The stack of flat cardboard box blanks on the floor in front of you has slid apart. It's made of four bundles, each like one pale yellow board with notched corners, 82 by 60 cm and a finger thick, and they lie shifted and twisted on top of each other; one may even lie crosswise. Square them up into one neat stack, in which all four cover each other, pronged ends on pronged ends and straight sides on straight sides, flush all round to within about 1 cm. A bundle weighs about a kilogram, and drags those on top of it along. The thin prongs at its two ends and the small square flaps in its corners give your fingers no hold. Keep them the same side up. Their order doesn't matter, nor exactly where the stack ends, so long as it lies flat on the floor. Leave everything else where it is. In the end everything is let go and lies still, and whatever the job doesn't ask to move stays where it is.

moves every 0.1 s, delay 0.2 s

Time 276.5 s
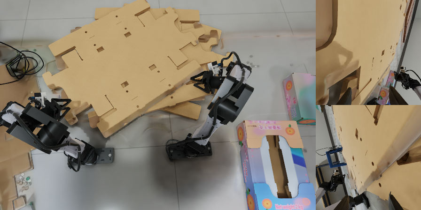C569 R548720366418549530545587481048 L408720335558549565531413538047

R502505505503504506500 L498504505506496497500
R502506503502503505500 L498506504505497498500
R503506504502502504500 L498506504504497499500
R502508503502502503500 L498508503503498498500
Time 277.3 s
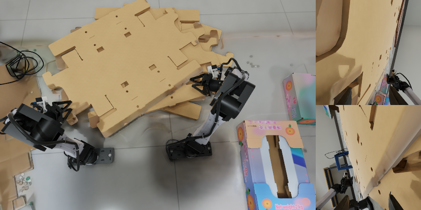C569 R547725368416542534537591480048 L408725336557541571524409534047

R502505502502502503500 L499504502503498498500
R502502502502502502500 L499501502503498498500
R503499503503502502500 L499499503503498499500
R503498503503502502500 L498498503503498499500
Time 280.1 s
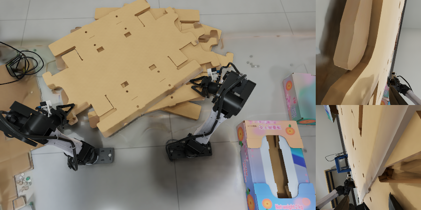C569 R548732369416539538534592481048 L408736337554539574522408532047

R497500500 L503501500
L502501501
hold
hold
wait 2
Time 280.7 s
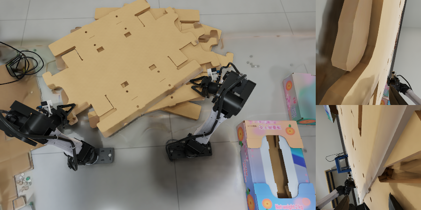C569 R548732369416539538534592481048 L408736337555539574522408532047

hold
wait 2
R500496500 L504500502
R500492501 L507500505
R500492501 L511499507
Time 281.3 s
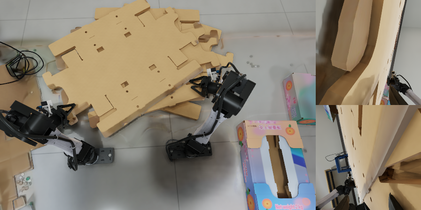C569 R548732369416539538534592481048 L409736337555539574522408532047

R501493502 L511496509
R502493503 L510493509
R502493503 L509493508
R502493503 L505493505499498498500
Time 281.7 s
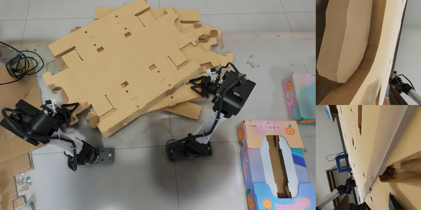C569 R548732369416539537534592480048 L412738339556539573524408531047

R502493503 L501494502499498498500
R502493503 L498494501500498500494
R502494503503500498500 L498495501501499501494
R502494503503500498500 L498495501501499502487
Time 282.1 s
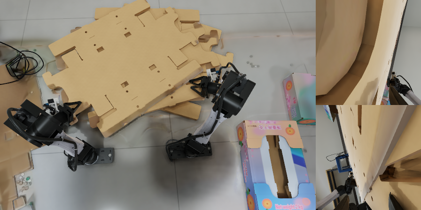C569 R547732369416539537533592479048 L415738340556539573521408533045

R502496503 L498495502502499502487
R501498502 L498494502502499501487
L498492503503499500487
L499492504504499499487
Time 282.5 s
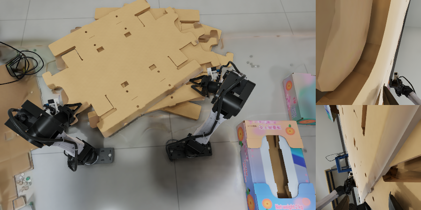C569 R548730369416539538534592481048 L414738340555542572523409535029

L499493503503499499487
L499497501501499498487
L499500500499500499487
L499502500498500500494
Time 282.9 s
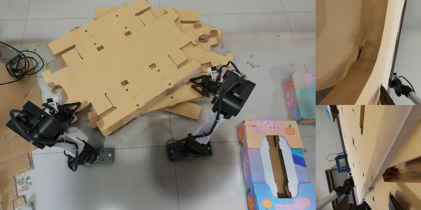C569 R548730370416539538534592481048 L414736341555539574523408531024

L499503499498500500494
R499501500 L499496500498500500494
R499501501 L499489500499500500504
R498501502 L498484501500499500500
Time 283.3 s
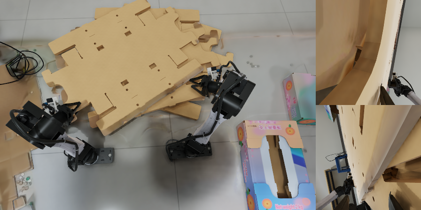C569 R548730370416539538534592481048 L414736341555538574523408531023

R498501502 L496481502
R499501501 L496486502
R499501501 L495486503501500501500
R499501501 L495487503
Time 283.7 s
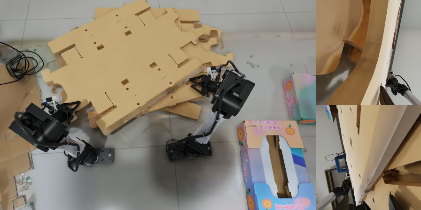C569 R547730370416539538535592482048 L415731340555537574521407531022

R498501501 L494486503502500502500
L494490503502499502504
R499501501 L494490503502500503500
L495489503502500502500
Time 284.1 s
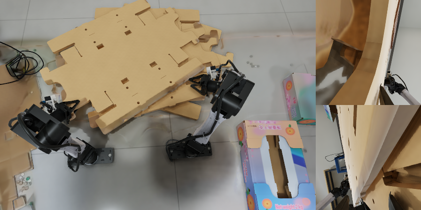C569 R547730371416540538535592482048 L415728341556537574520407531022

R498501501 L495487503502500502500
L495492501501500503500
L495497500500500504500
L495499501500500504504
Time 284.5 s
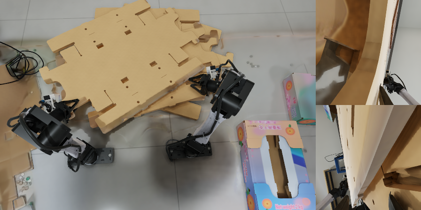C569 R547731371416540538535592482048 L415726341556536575519407531021

L496499501500501504500
L496500501500501504500
L495500501500500504500
L495500501500500504500
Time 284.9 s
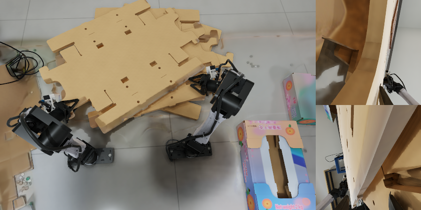C569 R547731371416540538535592482048 L415726341556536575519407530021

L495500500499500504500
R500501498 L496500500499501503500
R500501498 L496500501499501503500
R500501498 L497501500499501503500
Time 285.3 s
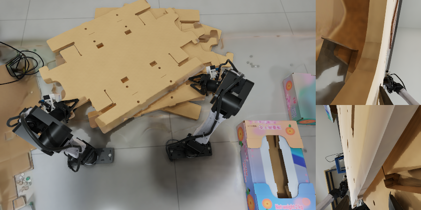C569 R547730371416539538535592482048 L415725341556536575519407530021

L499503499
L499503498
L499503498
R501500502 L499503498
R501499505 L500503498
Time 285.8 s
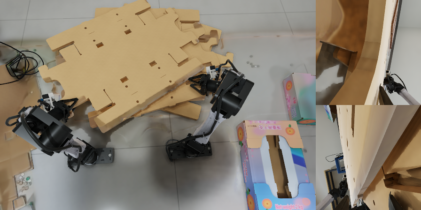C569 R547731371416539538535592481048 L414725341556536575521407530021

R499499508 L500504498
R496499511 L500503498
R494499514 L500503498
R493498514 L500503499
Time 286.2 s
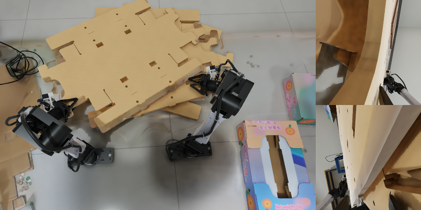C569 R546731372416539538535592482048 L414724341556536575521407529021

R495497510498501502500 L500503499
R498497507497501502500 L500503499
R500497505498501501494 L500502499
R501498505499501500494 L500502499
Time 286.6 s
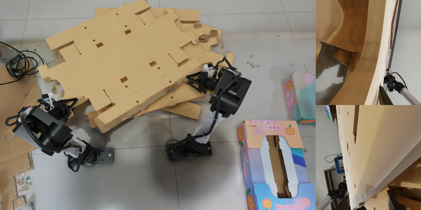C569 R544731374416539537535592482048 L414724341556536575521407529021

R501498505500500500487 L500502499
R501498505500500500487 L500502499
R500497505501500500487 L500502499
R500497505501500500487 L501502499
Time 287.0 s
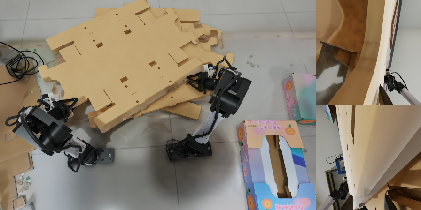C569 R544731375416539537534592480034 L414725341555536575521407530021

R500496505501500501487 L501502499
R500496505502500501487 L501502499
R500498504503499499487 L501502500
R501501503503498497487 L502502500
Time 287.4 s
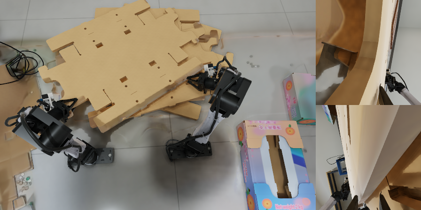C569 R544730375416539538532592478024 L414725341555536575521407530021

R501502502503498496494 L502502500
R501503502503498496494 L501502499
R501503503504498496494 L501506500
R502503503504498496504 L502509500
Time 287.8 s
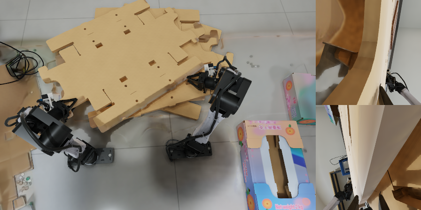C569 R544730375415537538530592477023 L414725341555537575521407530021

R502503503504498496500 L504512500498501500500
R502503503504498497500 L505514500497501499500
R503503503504498497500 L506514500497502499500
R503504503504499497500 L507514499496502498500
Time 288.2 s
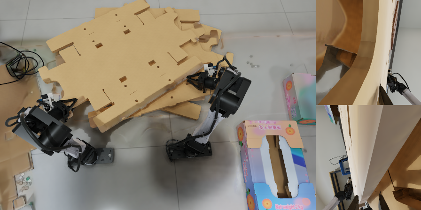C569 R544729376415537538531592477023 L413726342554537576522407529021

R504504502504499497500 L508515499496502498500
R503504502503499498500 L508515499496502499500
R503503501502499498500 L507513498496502499500
R503502500 L507510498496502498500
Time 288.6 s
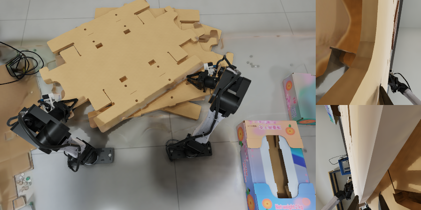C569 R544730376415537538531593479023 L413728342555537575523407529021

R503501500 L507509498496502498500
R502501500 L507508498496501499500
R502502500 L506508498496501499500
R502502500 L507507498496501499500
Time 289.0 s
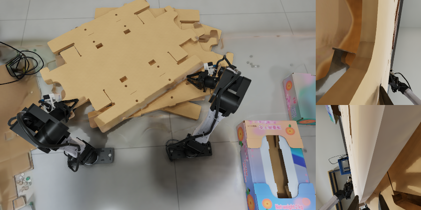C569 R544730377415537538532593480023 L413729342555537575523407529021

R501502499 L506506498496501499500
R500502499 L505505498497501499500
R500502498 L505504498497501499500
R500502498 L504504498497501499500
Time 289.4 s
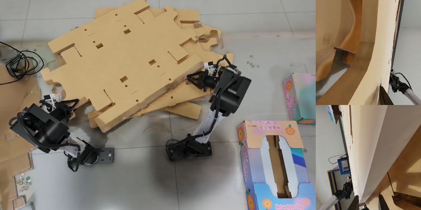C569 R544730377415537538532593481023 L414730342555538575523407530022

R500502498 L504504498497501499500
R499502498 L504504498
R499501498 L504504498
R499501498 L504504498
R500501498 L504504498
R500501498 L504503498
R502503498499500498500 L502503499
R504505498 L500502500498500500500
R506506499499500496500 L499501501
R508508499498500495500 L497500502499499500500
R509508493498503495500 L496500505499501500500
R509508487498505495500 L496500509499503499500
R508508475498509495500 L493499517499508499500
R508505464496512495500 L490497524500511500500
R506503458495514496500 L490495529502512500500
R504504458494514496500 L490493530504512500500
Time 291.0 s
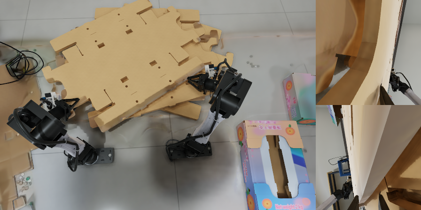C569 R545731374417536543531593483023 L413731345559540570524408531023

R502504470494510497500 L491492523505508500504
R500504473494509498500 L492491522506506500500
R499504476494509499500 L494491522506506499500
R499504474494510499500 L494490524506506498500
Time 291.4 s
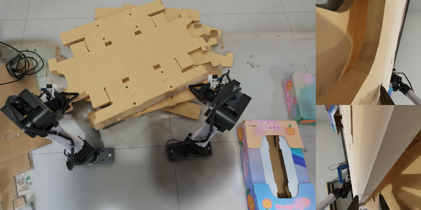C569 R546731363424538553531593479023 L411732351568542560528409531024

R499504479495508500500 L495489521507505498500
R499504482495507500500 L496489519507503498500
R499503485495506500500 L497488519508502498500
R499502486495506500500 L497487519508502497500
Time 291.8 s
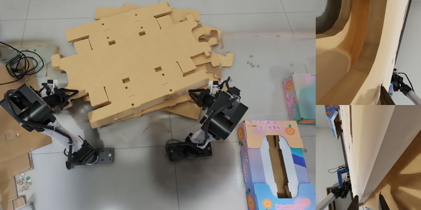C569 R546731357428538558530592476023 L410733355572543554531410530024

R499503488495506501500 L497487517507502497500
R499503490495505501500 L497487515508500497500
R499504493495504501500 L498487513508499497500
R499502495496503501500 L498488512508499497500
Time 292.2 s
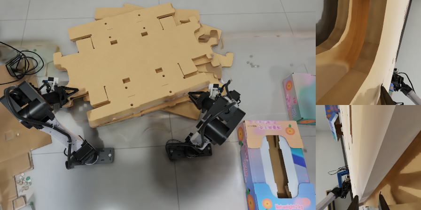C569 R545730354430539560530592475023 L410733357574543551532410529024

R499500496496503502500 L498489511507498497500
R498498496496502503500 L498490510507498497500
R497496497497502503500 L498490510507498497500
R497496497497502503500 L498491510507498497500
R497496497497502503500 L498491510507498497500
R497496497497502503500 L498490510506498497500
R497496497497502503500 L498490509506498497500
R497496497497502503500 L498490510506498497500
R498496497497502503500 L498490510507498497500
R498498497497502503500 L498491510506498497500
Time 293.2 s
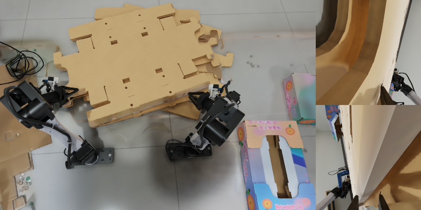C569 R545730354431539561530592475023 L410733357574543551533410529024

R498499498497502503500 L498491509506498497500
R498500498497501504500 L498491509506498497500
R498501498497501504500 L499491509506498496500
R499501499497501503500 L499491509505498496500
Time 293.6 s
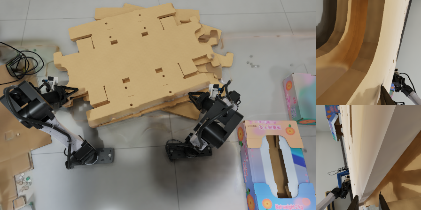C569 R545729353431539561530592475023 L410733357574543551533410528024

R499501499498501503500 L499491509506498497500
R499503499498501503505 L499491509506498497505
R499505500498500502500 L499491508505498496500
R499507499498500502509 L499491508505497496508
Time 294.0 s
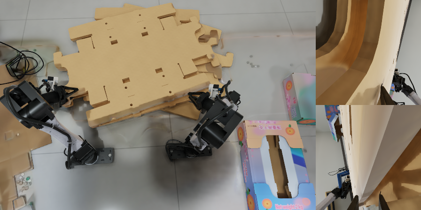C569 R545729353431539561530592474023 L410733357574543551533410528024

R499508500 L499492508505497496500
R499508500499499502514 L499491507505497496514
R499507501 L500491507505496495500
R499502502502498503506 L498487508506495494506
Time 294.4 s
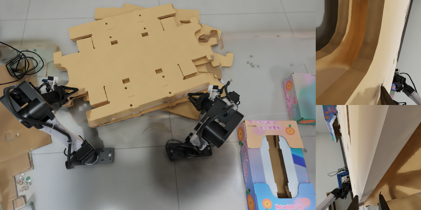C569 R545731353431541560530591471027 L410734357574545550536411528027

R498494503504499504500 L497484507506494493500
R500494504504499504500 L494487504506493495500
R501496505503500504500 L490491501505493498500
R502498504503500503500 L491492501504493499500
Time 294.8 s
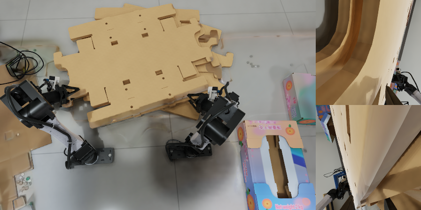C569 R545734352432545558532589468037 L410735357574547549537412528038

R502498502502501503500 L490491499503494500500
R503498498502500503500 L488491498502494501500
R503499494502500503500 L485491498502495502500
R505498491503500503500 L480491496503495501500
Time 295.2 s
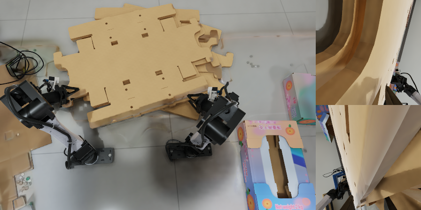C569 R545735351432546557532589467037 L410735357573546550536412529037

R506496491505499502500 L475491495503496502500
R508496490506499501500 L472491495504496502500
R510495492508498499500 L475491499506497501500
R510479499508499498500 L484480501507498500500
